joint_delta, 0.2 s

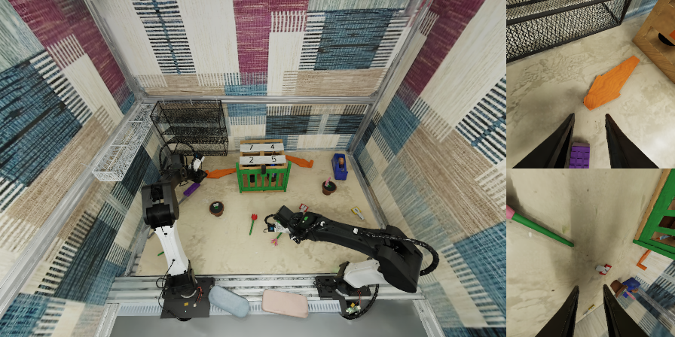R joints 52 80 47 -40 30 -45, 235 -139 77, 53 -11 -84, 85 8 53, 33. L joints 11 122 87 -17 29 31, 536 326 63, 60 -37 -71, -50 -86 2, 41. Camera -124 30 897, 64 1 -77, -1 -100 -2

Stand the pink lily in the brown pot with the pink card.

R519519550424449404501 L500500500500500500501
